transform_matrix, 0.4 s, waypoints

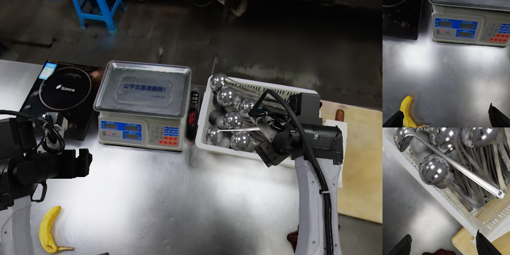R 329 -252 263, 36 6 -93, 58 -80 17, 69. L 272 275 309, 47 -1 -88, 1 -100 1, 92. Camera 64 -40 903, 45 1 -89, 1 -100 -1
right matrix: 0.736 0.575 0.357 0.329 0.596 -0.801 0.062 -0.252 0.322 0.167 -0.932 0.263; gripper: 0.069
left matrix: 0.885 0.007 0.466 0.272 0.012 -1.000 -0.007 0.275 0.466 0.012 -0.885 0.309; gripper: 0.092

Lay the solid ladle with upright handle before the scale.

right matrix: 0.391 0.850 0.354 0.374 0.893 -0.443 0.078 -0.232 0.223 0.286 -0.932 0.258; gripper: 0.058
